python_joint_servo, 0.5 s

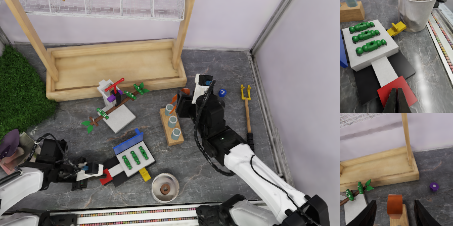R joints 27 73 47 1 12 21, 380 -162 217, 89 18 -41, 9 -97 -24, 55. L joints -11 79 18 -13 57 73, 154 129 36, -2 -85 -52, -100 2 0, 0. Camera 5 -6 865, 42 -13 -90, -6 -99 11
right.servo_j([0.466, 1.273, 0.826, 0.010, 0.214, 0.365])
right.gripper.move(0.055)
left.servo_j([-0.185, 1.373, 0.312, -0.235, 1.001, 1.279])
left.gripper.move(0.000)

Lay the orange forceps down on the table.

right.servo_j([0.463, 1.278, 0.828, 0.013, 0.205, 0.360])
right.gripper.move(0.000)
left.servo_j([-0.187, 1.369, 0.306, -0.230, 0.977, 1.272])
